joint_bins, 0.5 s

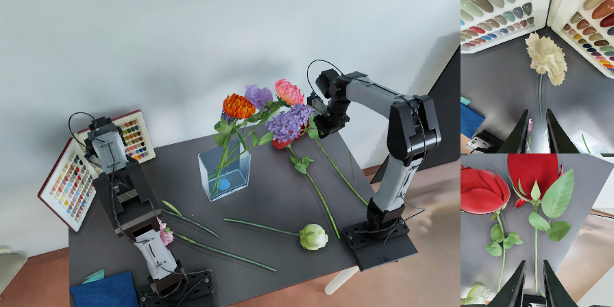R joints 5 102 77 -62 0 -9, 335 -279 103, 6 1 -100, 24 -97 0, 28. L joints 13 102 78 -62 -5 -34, 329 398 108, 6 10 -99, 73 -68 -3, 27. Camera -248 223 1001, 55 -16 -82, -28 -96 0

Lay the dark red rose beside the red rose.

128 128 129 127 129 128 77 128 128 128 128 128 128 77
